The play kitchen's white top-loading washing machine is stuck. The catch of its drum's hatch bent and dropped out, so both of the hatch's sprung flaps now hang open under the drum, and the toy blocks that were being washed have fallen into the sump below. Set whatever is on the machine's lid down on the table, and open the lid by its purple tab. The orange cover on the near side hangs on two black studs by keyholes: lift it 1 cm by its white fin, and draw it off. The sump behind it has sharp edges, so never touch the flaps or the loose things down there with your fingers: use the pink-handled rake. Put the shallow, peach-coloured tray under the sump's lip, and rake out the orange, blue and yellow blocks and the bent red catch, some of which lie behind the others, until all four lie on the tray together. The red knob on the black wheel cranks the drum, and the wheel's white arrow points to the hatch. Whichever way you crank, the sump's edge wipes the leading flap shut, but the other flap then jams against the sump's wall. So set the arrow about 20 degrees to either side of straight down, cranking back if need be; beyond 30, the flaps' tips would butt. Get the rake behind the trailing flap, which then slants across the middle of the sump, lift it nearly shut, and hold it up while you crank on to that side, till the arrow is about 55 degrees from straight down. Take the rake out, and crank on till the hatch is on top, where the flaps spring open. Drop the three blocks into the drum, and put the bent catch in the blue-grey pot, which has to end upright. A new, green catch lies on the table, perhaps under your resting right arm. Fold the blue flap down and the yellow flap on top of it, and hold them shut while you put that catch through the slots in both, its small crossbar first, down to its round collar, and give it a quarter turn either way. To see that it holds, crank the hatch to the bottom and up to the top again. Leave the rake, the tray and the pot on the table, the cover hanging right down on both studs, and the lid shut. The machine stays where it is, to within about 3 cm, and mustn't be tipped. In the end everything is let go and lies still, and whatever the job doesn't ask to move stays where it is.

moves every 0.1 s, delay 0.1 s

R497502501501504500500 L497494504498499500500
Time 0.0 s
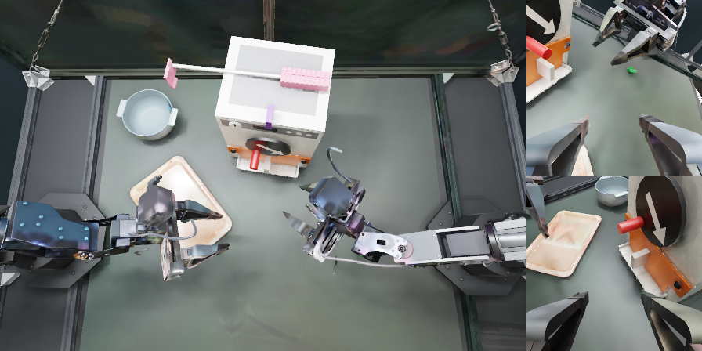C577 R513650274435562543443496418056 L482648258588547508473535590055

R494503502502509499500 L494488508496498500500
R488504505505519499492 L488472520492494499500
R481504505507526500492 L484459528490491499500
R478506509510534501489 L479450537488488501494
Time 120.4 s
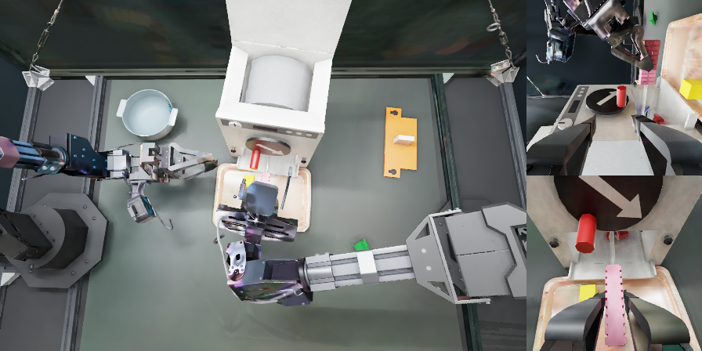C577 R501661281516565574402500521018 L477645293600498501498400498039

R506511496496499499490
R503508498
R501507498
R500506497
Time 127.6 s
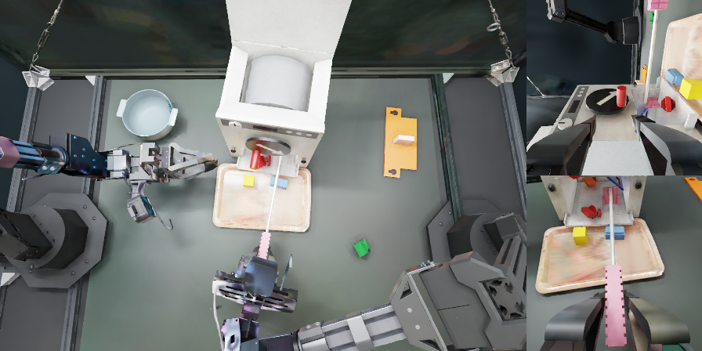C577 R498662252518565573403500524018 L477645293600498501498400498039

R475508503498498500490
R479510499
R487510493
R493509490
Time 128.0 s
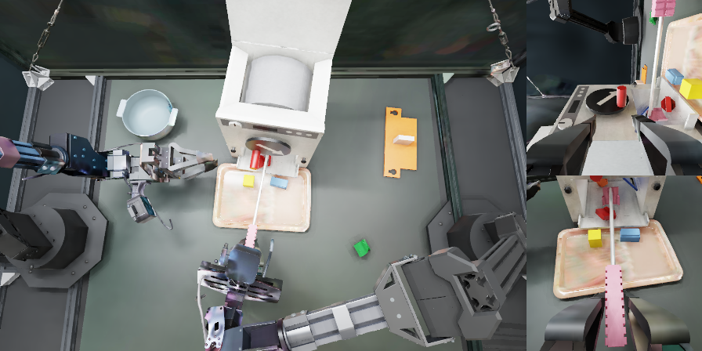C577 R491662254517567573403499523018 L477645293600498501498400498039

R497508482499497499490
R497508476499496499490
R497509468499495499490
R498509462499494499490
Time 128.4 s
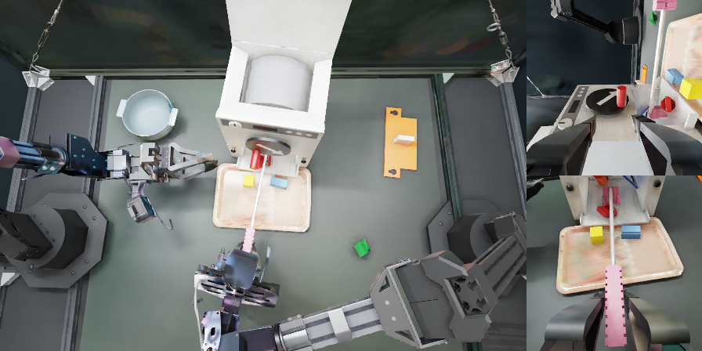C577 R491662250517567573403499523018 L477645293600498501498400498039

R500509461499493499490
R501510461499492498490
R500510463498492498490
R501512464497491498490
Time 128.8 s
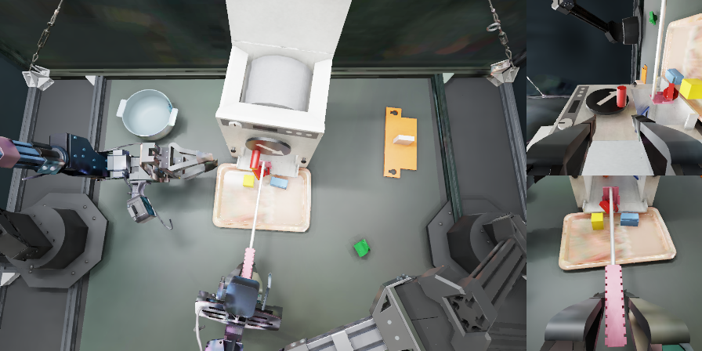C577 R491662240513567573402500517018 L477645293600498501498400498039

R501512465497491499490
R501514465496492499490
R502513464497492499490
R503513463497491498490
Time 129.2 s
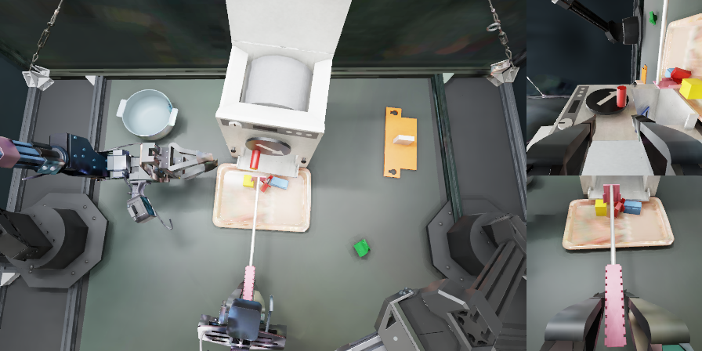C577 R492663232508568573401499511018 L477645293600498501498400498039

R504513462497491498490
R504512462498491499490
R503512470498493499490
R501510479499495498490
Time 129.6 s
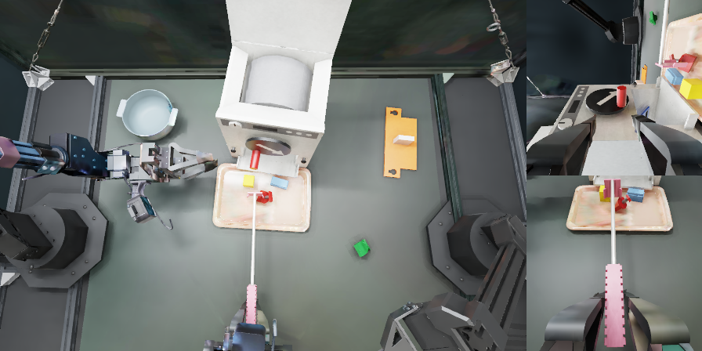C577 R493664222503570572400500504018 L477645293600498501498400498039

R499509486499497499490
R500509489499497499490
R500508491499497499490
R500509491499497498490
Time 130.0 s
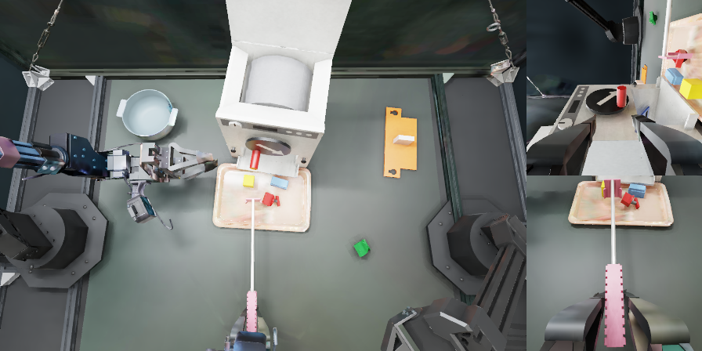C577 R493664221502570571400500503018 L477645293600498501498400498039

R500508491499497499490
R500508491
R501509491
R501508491
R501509491
R501508492
R501509491500497498490
R501509491500497498490
R501508491
R501509491
R501508491
R500509491
R501508491
R500508491
R500509492
R500508491
R501506494500498499490
R502504497
R502499506501501499490
R502495515502503499490
R499491526501506500490
R497491535501509501490
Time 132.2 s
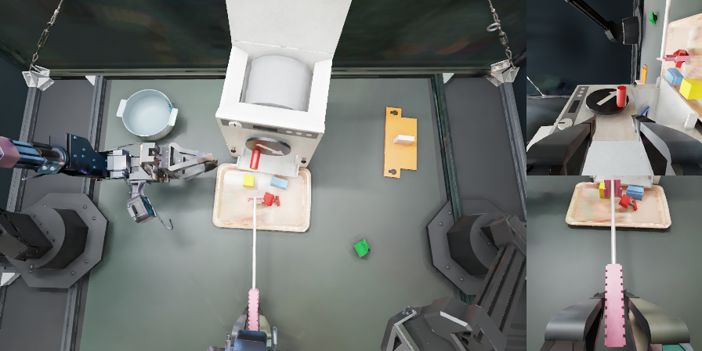C577 R494664224505569573400502505018 L477645293600498501498400498039

R497494541500510501490
R498497543500509501490
R500498542499506501490
R503500542499504500490
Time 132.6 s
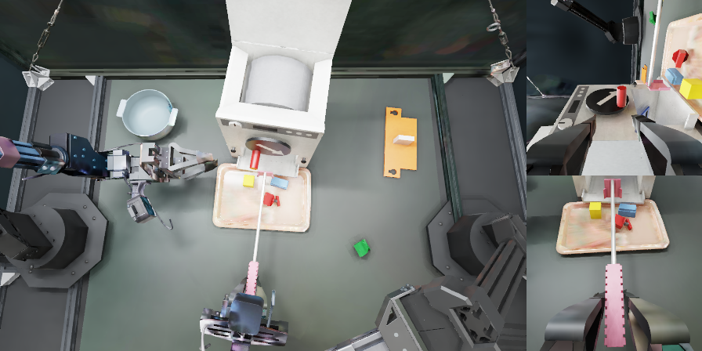C577 R493663239513568572401501517018 L477645293600498501498400498039

R505500541
R507501541499501501490
R507502539
R507502539498500501490
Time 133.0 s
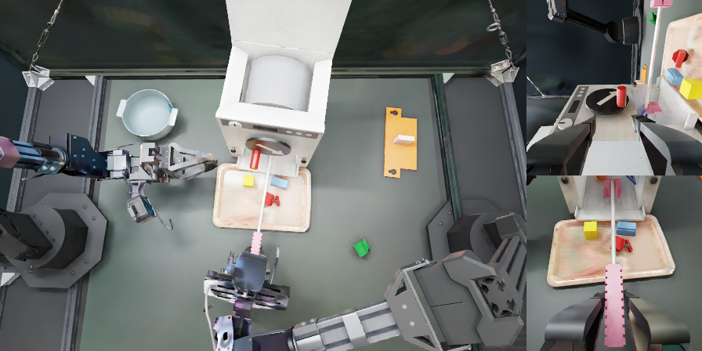C577 R496663254515569571402501519018 L477645293600498501498400498039

R506502535
R506501532
R504501522
R503501515
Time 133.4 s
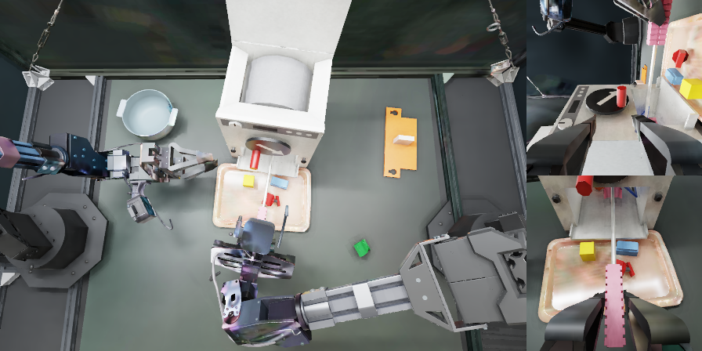C577 R498663265515570570402500520018 L477645293600498501498400498039

R502502508
R500501503
hold
hold
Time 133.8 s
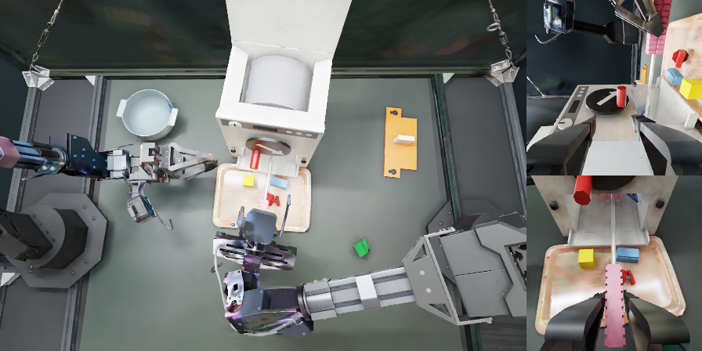C577 R498663267514570570402500520018 L477645293600498501498400498039

hold
hold
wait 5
R503502502
R505502505
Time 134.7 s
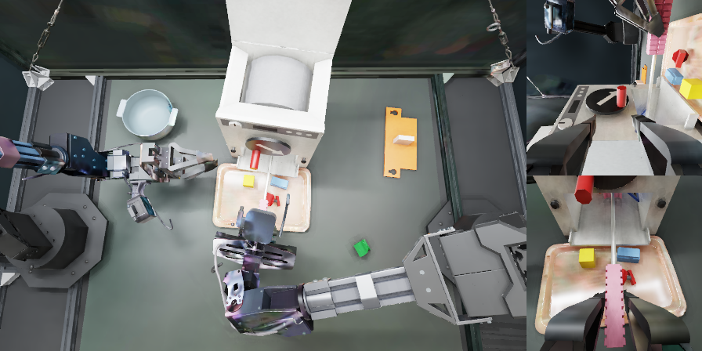C577 R498663267514570570402501519018 L477645293600498501498400498039

R508501511499500501490
R509501514498501501490
R507500518
R506500521
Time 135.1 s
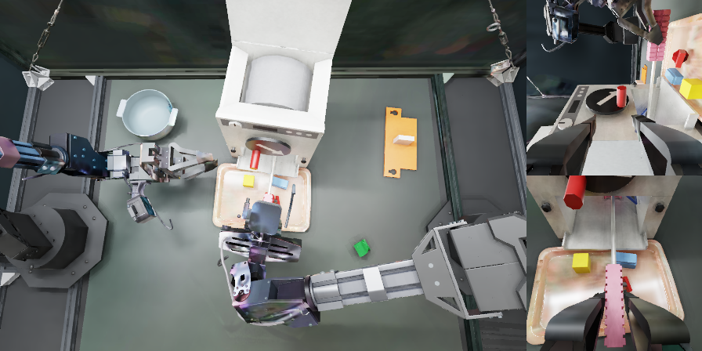C577 R501664272514571569402501519018 L477645293600498501498400498039

R503499518
R503500514
R500500507
R498500502
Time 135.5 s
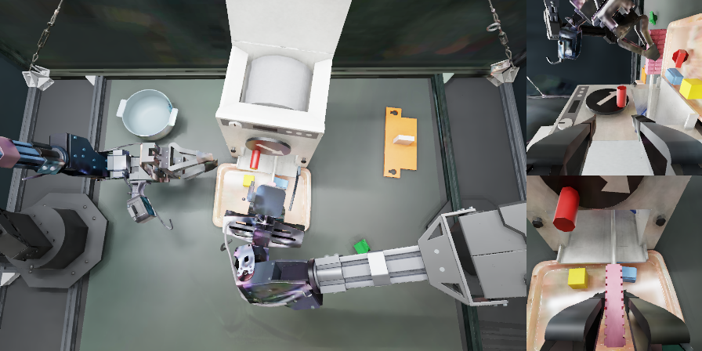C577 R502664277514571569402501520018 L477645293600498501498400498039

R494499498
R490499496
R488500494
R488503494
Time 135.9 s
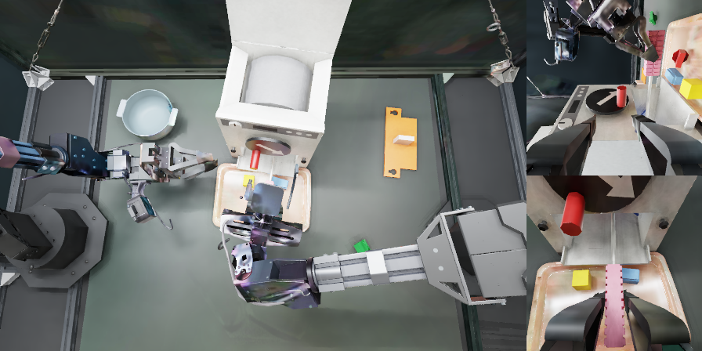C577 R500663277514571569402500520018 L477645293600498501498400498039

R490504493
R492504493
R494503493
R495503494
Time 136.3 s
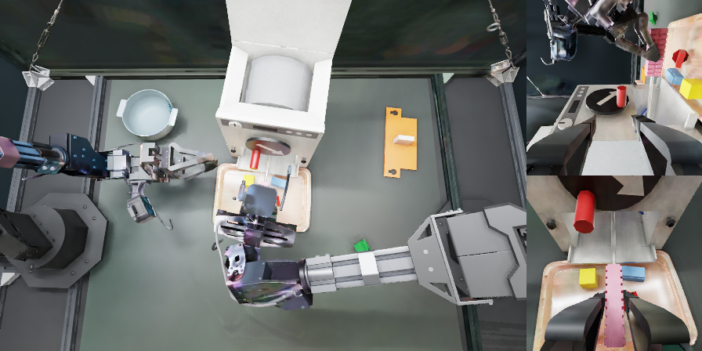C577 R498663277514571569402500520018 L477645293600498501498400498039

R496504494
R497504494
R498504494
R498504494
R497503494
R497503494
R497503494
R498503494
R497503494
R497503494
R497503493
R497503494
R497503494
R496503494
R496504494
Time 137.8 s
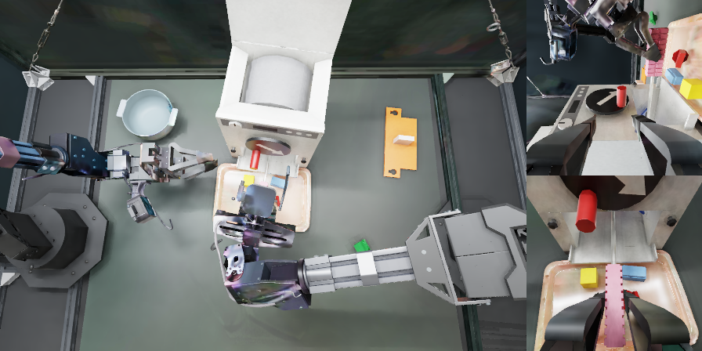C577 R498663276514571569402500520018 L477645293600498501498400498039

R494503494
R492503494
R490502493
R490502492
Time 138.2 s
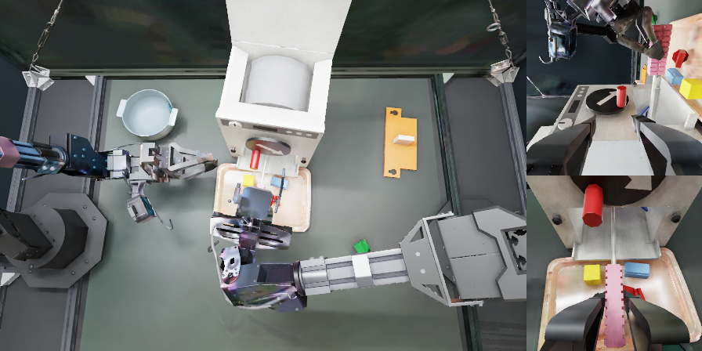C577 R496663275514571569402500520018 L477645293600498501498400498039

R491502490
R491502489
R492501488
R494501488
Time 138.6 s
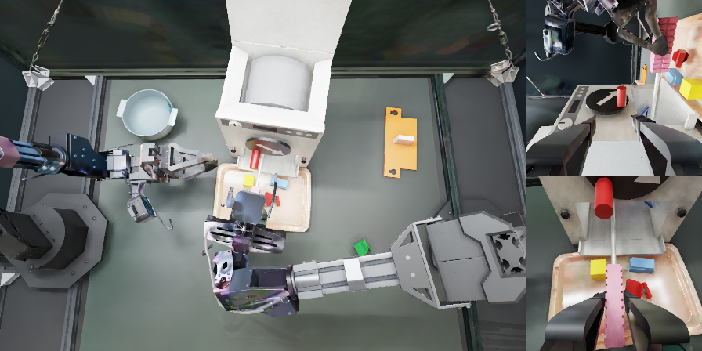C577 R493664273514571569402501520018 L477645293600498501498400498039

R496501490
R496501491
R497502494
R498502496
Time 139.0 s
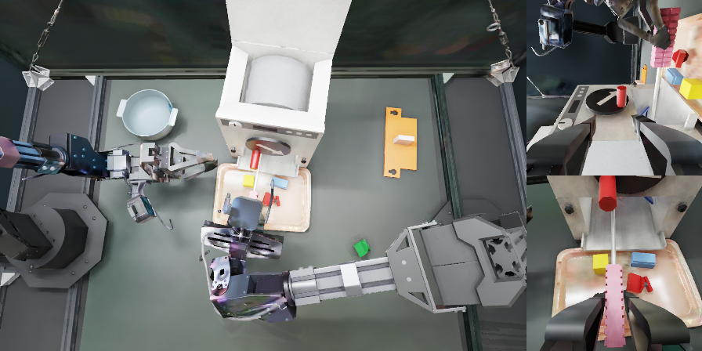C577 R492664271514571569402500520018 L477645293600498501498400498039

R498502496
R498501496
R498501496
R498501496
R498502496
R498502497
R498502496
R499501496
R499501497
R499501497
R499501497
R499501497
R499501498
R499501498
R499501498
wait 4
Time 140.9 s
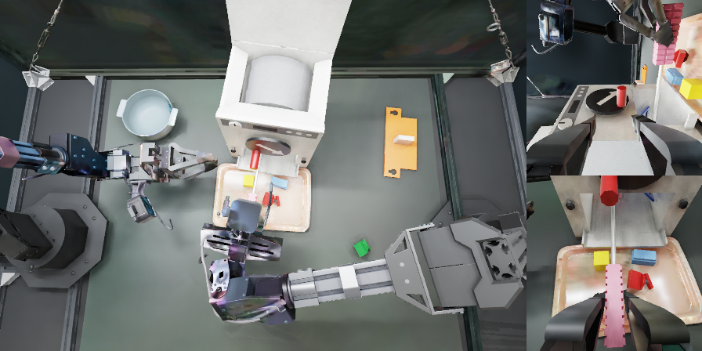C577 R492664270514571569402501519018 L477645293600498501498400498039

hold
R502499499
R504499499
R509499498
R515498499
R518497501
R519496505
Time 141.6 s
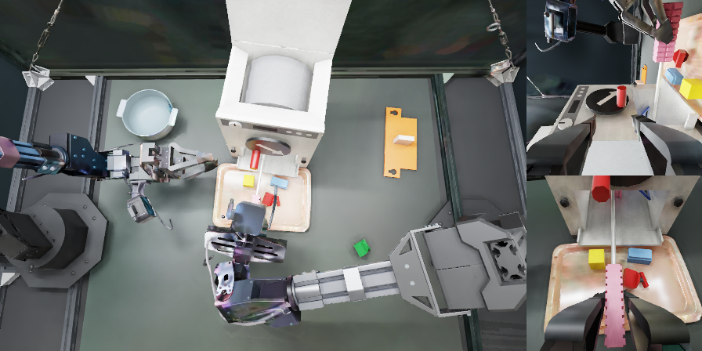C577 R495665270514571569402501519018 L477645293600498501498400498039

R516496510
R514496514
R511496520
R509497524
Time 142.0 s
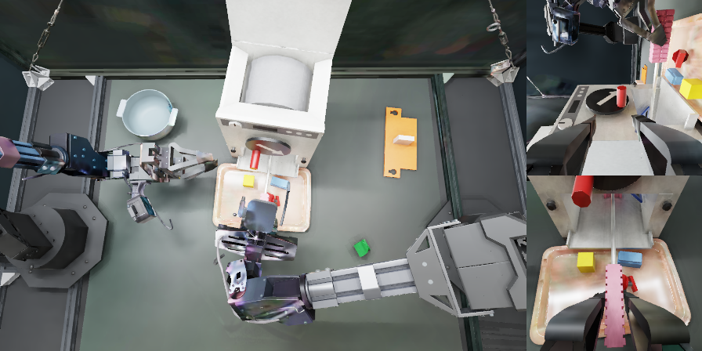C577 R499664271513571569402501518018 L477645293600498501498400498039

R507497525
R508497523
R506497517
R505497514
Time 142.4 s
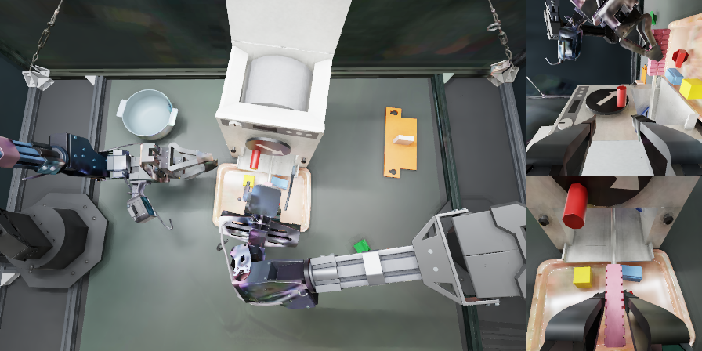C577 R500665277514571569402500519018 L477645293600498501498400498039

R505497511
R504497508
R504496507
R504496507
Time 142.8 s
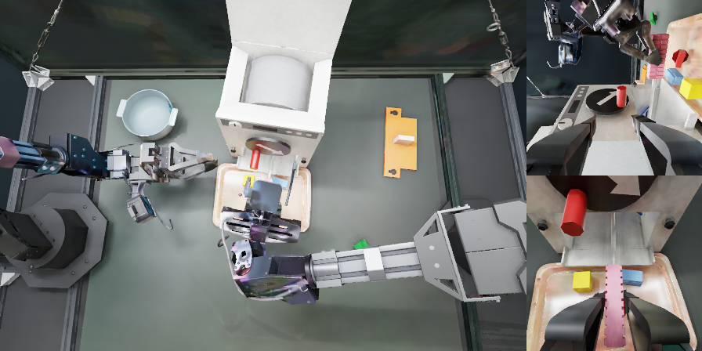C577 R500665278513571569402500519018 L477645293600498501498400498039

R504497507
R504496507
R504496507
R504496507
R504496507
R504497507
R504497507
R504498505
R503498504
R502498503
